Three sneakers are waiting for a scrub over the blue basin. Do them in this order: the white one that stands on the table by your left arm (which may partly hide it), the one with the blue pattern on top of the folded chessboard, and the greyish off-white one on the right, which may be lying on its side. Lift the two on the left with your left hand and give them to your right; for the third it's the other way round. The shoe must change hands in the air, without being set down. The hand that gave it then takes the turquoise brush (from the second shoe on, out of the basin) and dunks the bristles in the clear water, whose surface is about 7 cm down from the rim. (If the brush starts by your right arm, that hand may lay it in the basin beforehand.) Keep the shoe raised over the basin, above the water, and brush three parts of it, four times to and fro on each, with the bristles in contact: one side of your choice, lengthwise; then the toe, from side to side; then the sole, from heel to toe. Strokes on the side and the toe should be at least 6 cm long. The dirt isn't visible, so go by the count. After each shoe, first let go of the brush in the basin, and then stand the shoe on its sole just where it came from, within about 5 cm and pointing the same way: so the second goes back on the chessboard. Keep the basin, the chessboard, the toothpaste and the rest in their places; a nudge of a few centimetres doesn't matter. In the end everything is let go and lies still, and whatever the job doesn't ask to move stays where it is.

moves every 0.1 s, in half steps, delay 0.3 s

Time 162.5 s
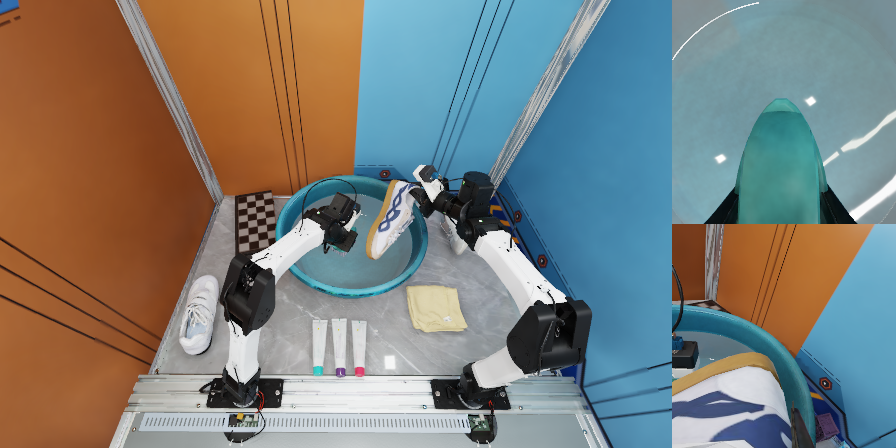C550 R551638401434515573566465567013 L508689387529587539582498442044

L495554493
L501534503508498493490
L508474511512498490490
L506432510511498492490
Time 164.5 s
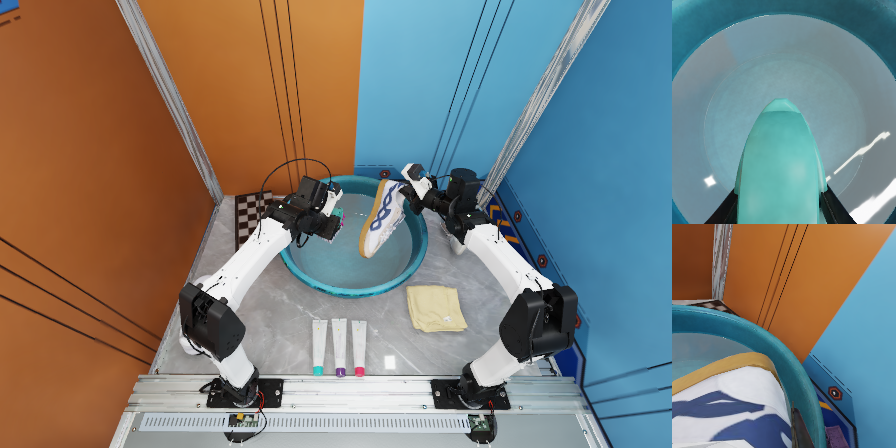C550 R543641406430517570561464570013 L496659381542574552583492445044

R440490516515488497490 L483426467514500478490
R432492519516488495490 L489422465517500475490
R439488518517490498490 L493436469514500478490
R427488519514492498490 L500432469517500475490
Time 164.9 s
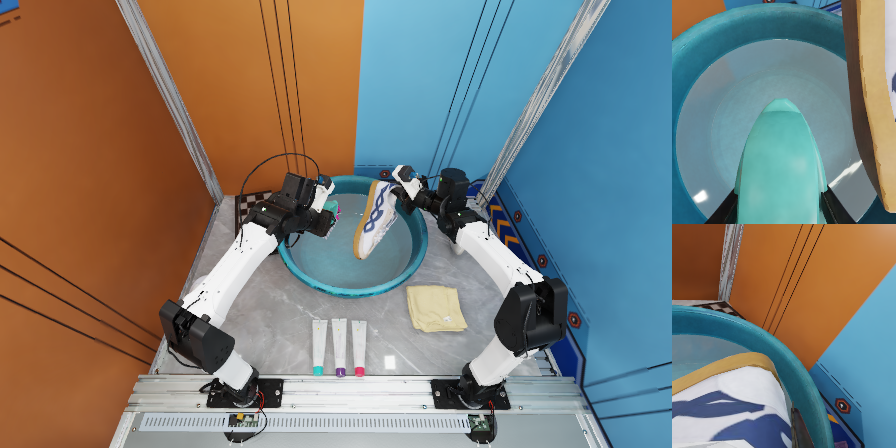C550 R537643406427516567557462572013 L494649378548568556582489444044

R424486517514494498490 L509430473519500472490
R436480519513496500490 L508444480516500477490
R438476515511496501490 L520460488516500479490
R445474514507500504490 L525476495515500481490
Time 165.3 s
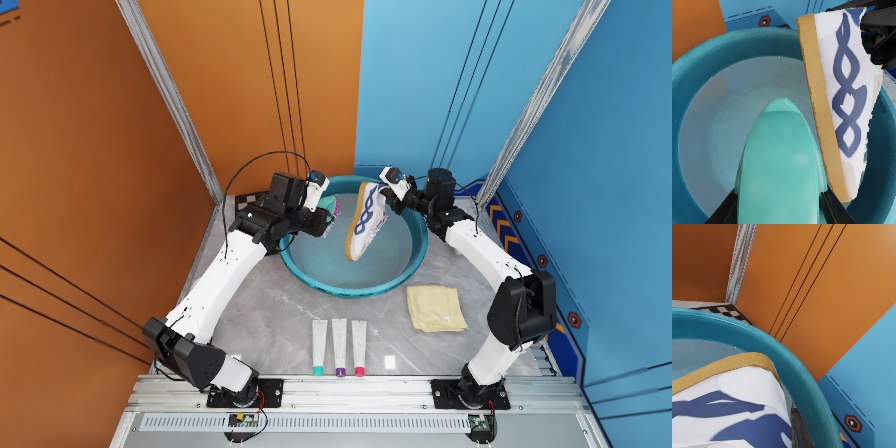C550 R528644408425516564554459574013 L493641373553560560581485443044

R456474515507500504490 L525486495514502482490
R466482509 L520492501512500486490
R478490509 L514486507514498487490
R485492512 L514484507513498489490
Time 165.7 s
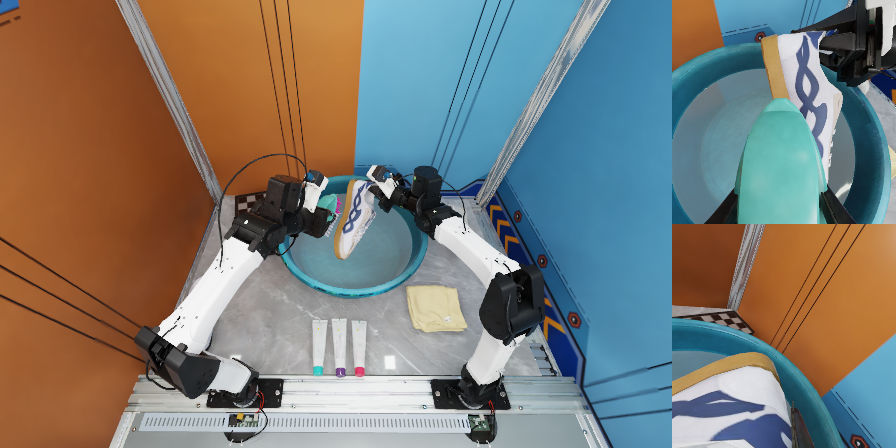C550 R520641408424513563553457573013 L496641372557556561580482442044

R485494512 L512486506513498489490
R486492511 L508488506512498490490
R484494510 L506492505511498492490
R485494508 L506492505511498492490
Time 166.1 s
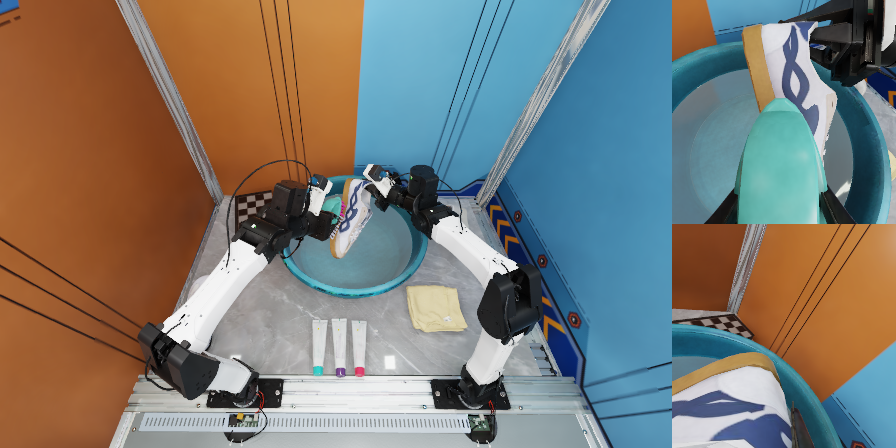C550 R519641408424513563553456573013 L499642373558554561579481442044

R487496507 L508492506510498494490
R490496502 L506490505510498494490
R495494502 L504486505508498493490
R499492502 L502488505508496493490
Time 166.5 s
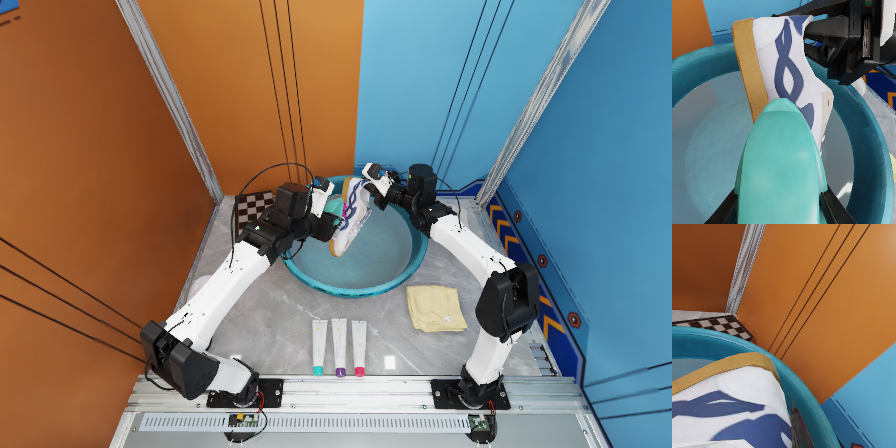C550 R518641409423513563553457573013 L500645374559553561579481441044

R500494500 L500490504507496495490
L500490504507496495490
L499490502507496495490
L499488502506498497490
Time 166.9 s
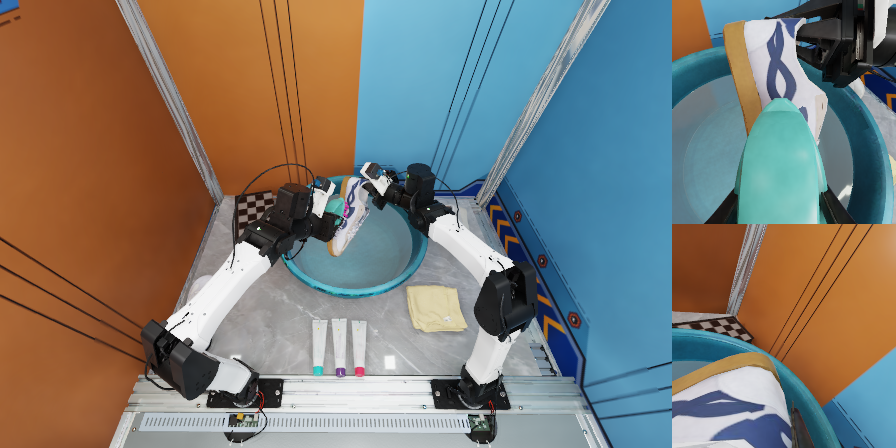C550 R517640410423512563553457573013 L500644374559552562578481441044

L498486499506498497490
L496482498506500497490
L497486496
L499492497
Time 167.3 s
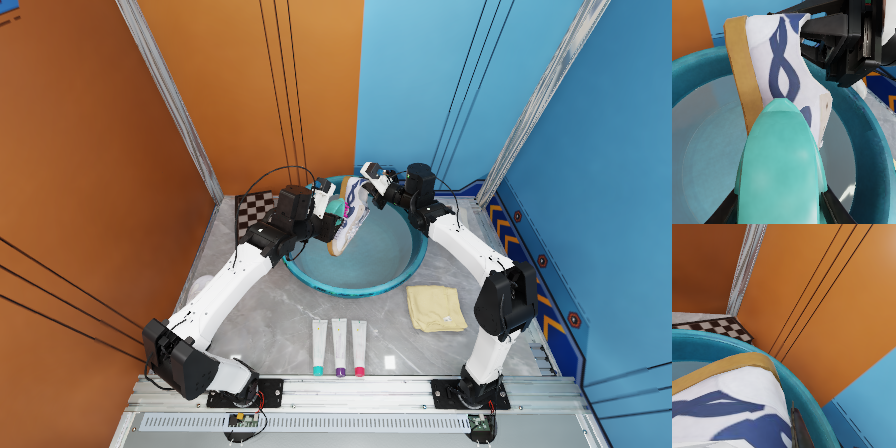C550 R517640410423512563553456573013 L501645375559551563579481442044

hold
L500506500
L500506500
L500506500
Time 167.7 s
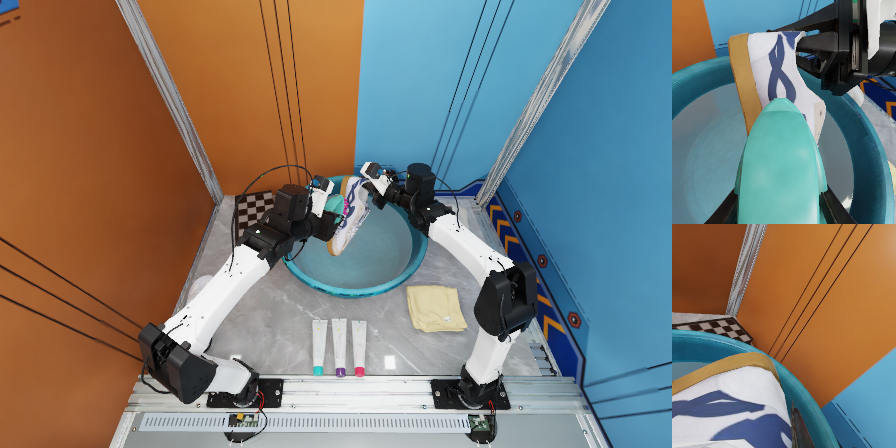C550 R517640410423512563553456573013 L500642374560548565579481441044

L500506500
L500506500
L500506500
L500506500
L500506500
L500506500
L512532506495502504490
L525558513495504506490
L533548540493504505490
L536524566495504504490
L535484585501504503490
R489496490498496504490 L529470569
R473494477498488504490 L525448583508500497490
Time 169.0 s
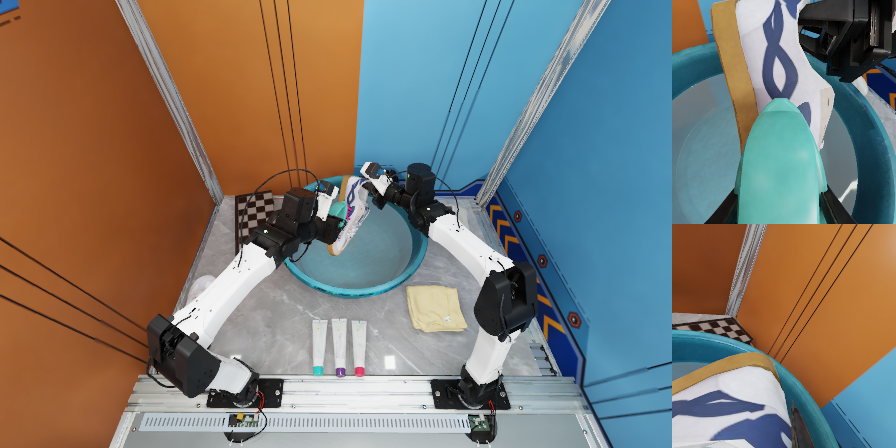C550 R519640411425512565554455571013 L504650378559553561579480441044

R470494475498486504490 L524436598509496496490
R467498472498484504490 L514450564515494492490
R457502462496478503490 L497474519521492490490
R469500473497484501490 L473522452509494496490
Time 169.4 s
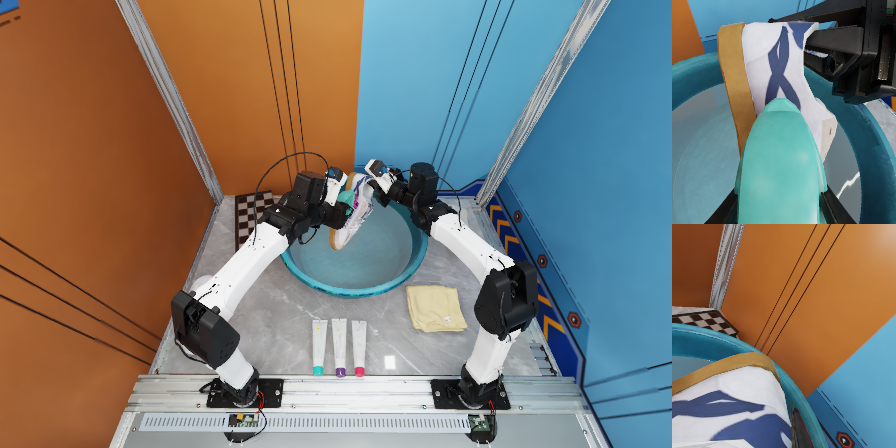C550 R523640415431512571560455566013 L509645386559556558578479440044

R484490483502488501490 L477518452506496497490
R504480497 L481524450503498499490
R520478513506508501490 L487542446496502503490
R523480516506510501490 L486558432493504505490
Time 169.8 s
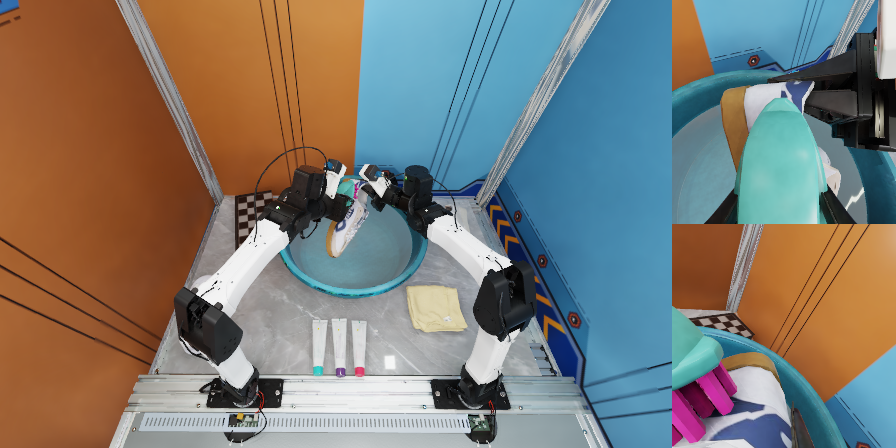C550 R514643408422514560550458576013 L506642387559547565579482441044

R522480518506510501490 L488552440490504506490
R521480516506510501490 L504528488490504506490
R518480514505510503490 L517508536490504506490
R510484507504506502490 L528492568490504506490
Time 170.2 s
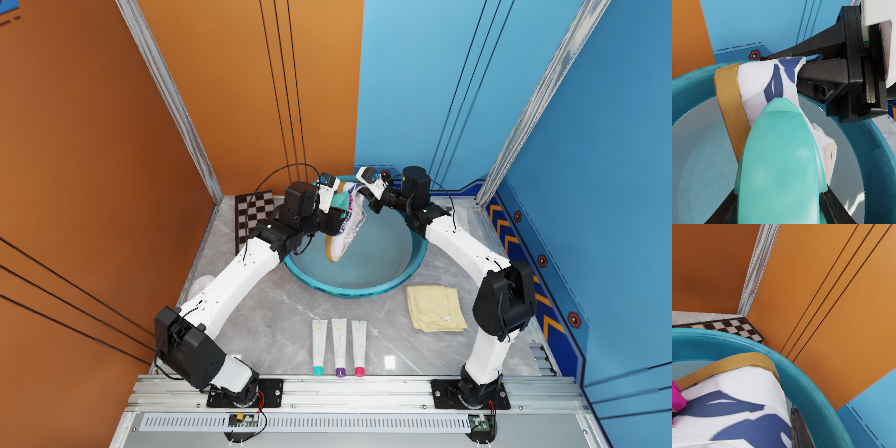C550 R514643407421514559549458576013 L503646378560547565579482441044

R502488501 L527490557493506505490
R486492488 L521466572500502500490
R468498475497488501490 L517444590505496498490
R464502470497484501490 L505462555509494496490
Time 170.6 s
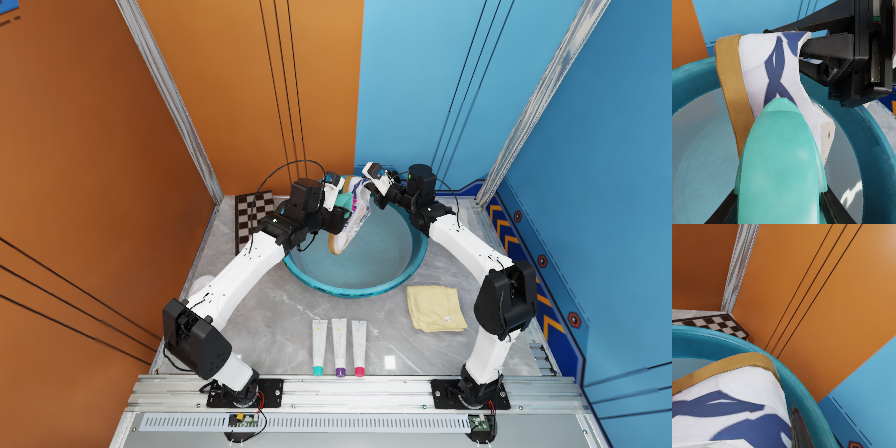C550 R521641413428512568557456569012 L508646385560551562578481440044

R471504474498486499490 L490502497506494497490
R489504486498492499490 L473540439
R498498495 L477536445499496502490
R517494511504506500490 L479548444494500503490
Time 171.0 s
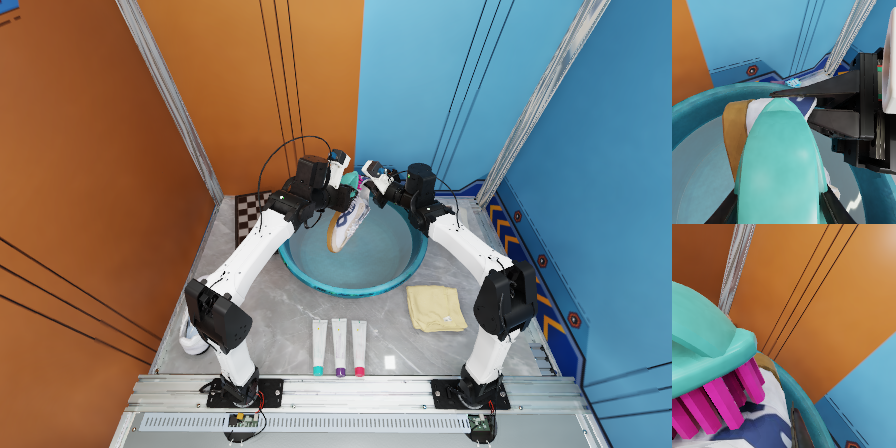C550 R517641411425512565554457572012 L510638393561546565578481440044

R527492518504510500490 L487560442493502505490
R527494521504512500490 L485572429489504508490
R525494517504512500490 L489564438486504509490
R518494514502510501490 L504536488486504509490
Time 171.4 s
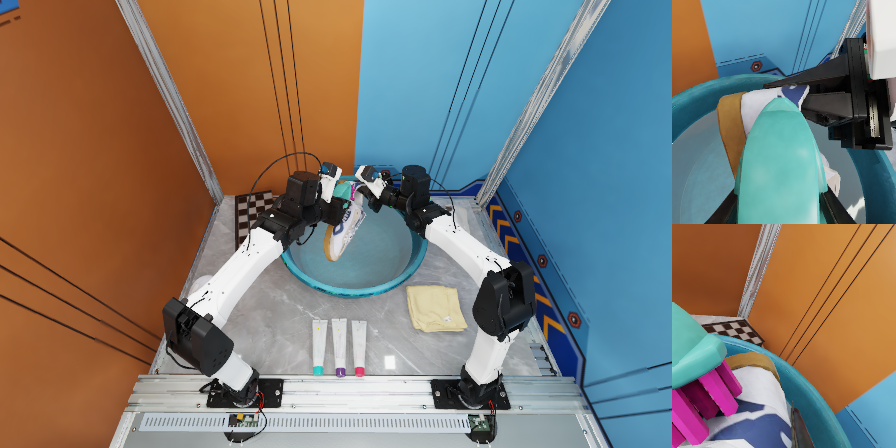C550 R513641407420513559549458576012 L505642384560544567579482441044

R512496508501508503490 L517514536487504507490
R507500504 L527502566486506509490
R500504500 L525500556490506506490
R482510486494494499490 L522474570496502503490
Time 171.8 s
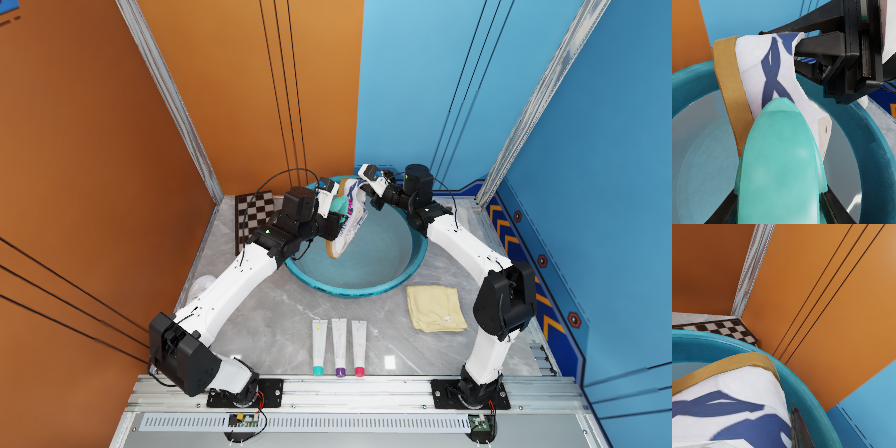C550 R516640409423511562552455573012 L504646380559548565579482441044

R466514471494484499490 L519450589504496497490
R462514469495482497490 L507464556509496496490
R466514471495482497490 L489504499508496497490
R485512485496488498490 L474542441502496501490
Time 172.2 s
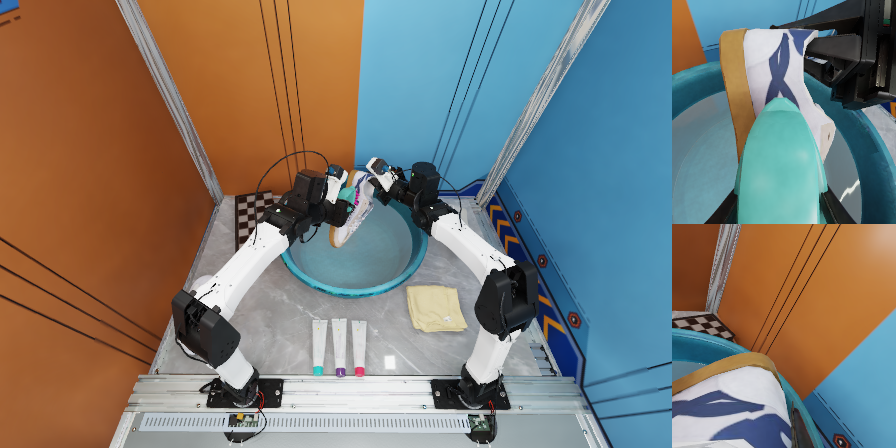C550 R522639414429510570559455567012 L509641389560550562578481440044

R495500493501494498490 L478532446
R514486512506504501490 L481540445496498503490
R527484525507512499490 L487554442491502504490
R527486525507514499490 L485568429488504505490
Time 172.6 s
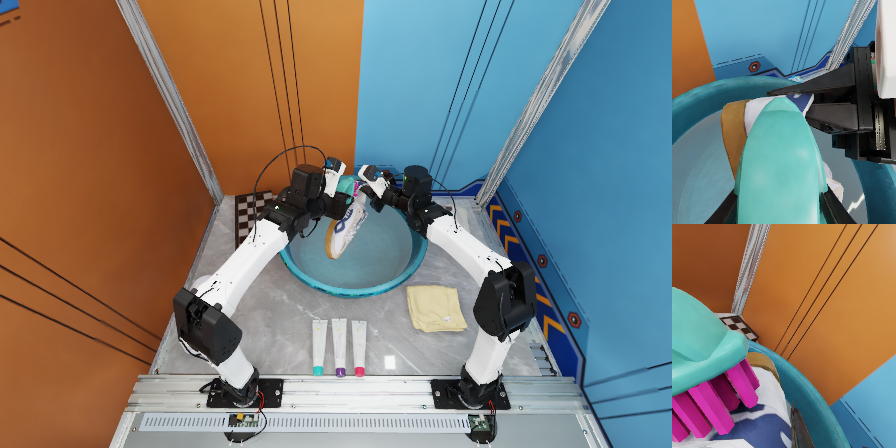C550 R513643406420514559549459577012 L506640387560545566579482441044

R526486525506512501490 L488560440487504507490
R521486520504512500490 L504532488489504508490
R514486516504510502490 L519510537489504508490
R508492511501506503490 L529496567490504506490
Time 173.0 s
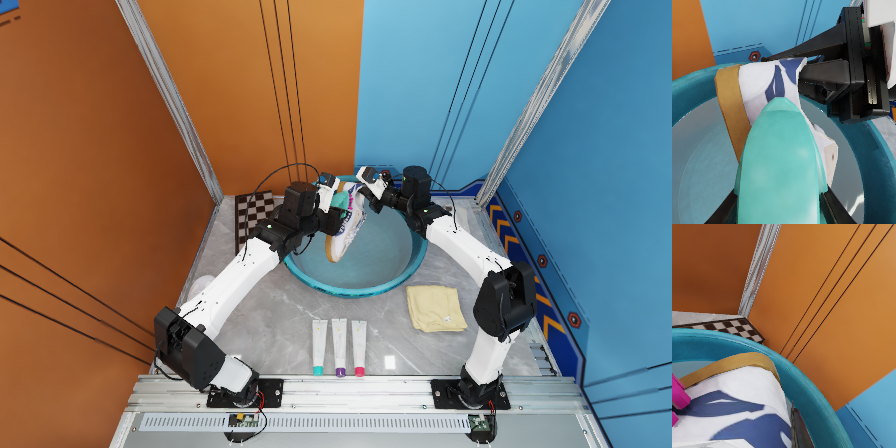C550 R514642407420514559549457576012 L503646378560547565579482441044

R501496503 L524494558491506504490
R481502488497494501490 L520470571499502502490
R464508474496486500490 L518446591505496498490
R461508471496482500490 L507460556509494496490
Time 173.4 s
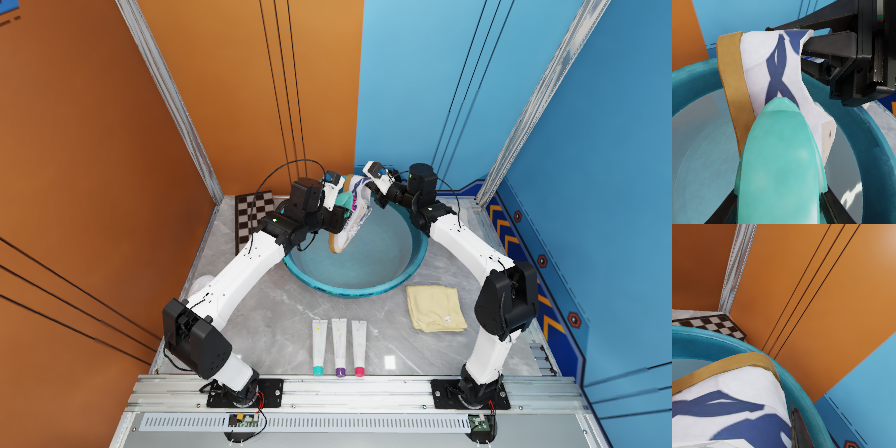C550 R522640413428511569558455568012 L508646384560551562578481440044

R466510474496484500490 L490502497508494497490
R485508485496490498490 L472540441
R494504495 L476536447
R514496512 L480548447494498503490
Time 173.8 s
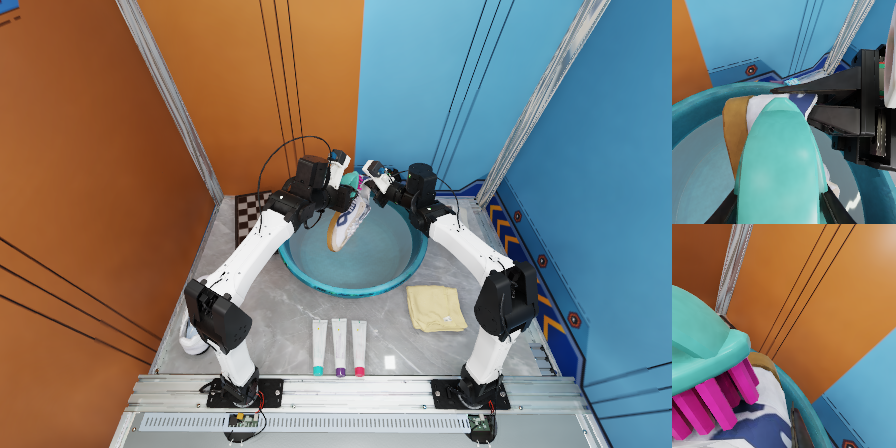C550 R518640411425512565555456571012 L510638392561547564578481440044

R528494524504512500490 L487564442490502506490
R531494527504514500490 L486578427487504507490
R527494523504512500490 L487568437486504509490
R519494519502510501490 L504540488486504509490
